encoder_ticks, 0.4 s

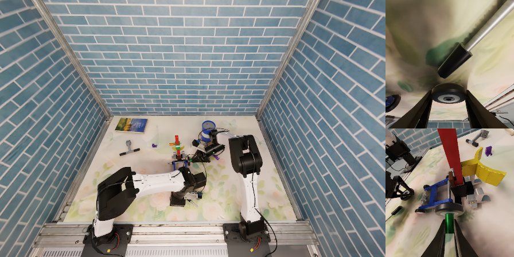R joints 13 132 87 -54 -61 -80, 347 -73 32, -27 84 -48, 94 12 -31, 15. L joints -66 119 81 -66 -6 24, 145 19 14, 0 25 -97, -100 1 0, 55. Camera -53 -58 801, 64 -1 -77, -1 -100 1
2196,3545,3041,1432,1357,1143,15,1297,3397,2970,1294,1982,2316,55

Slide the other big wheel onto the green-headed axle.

2196,3545,3041,1432,1357,1143,13,1382,3248,2863,1395,2032,2398,15
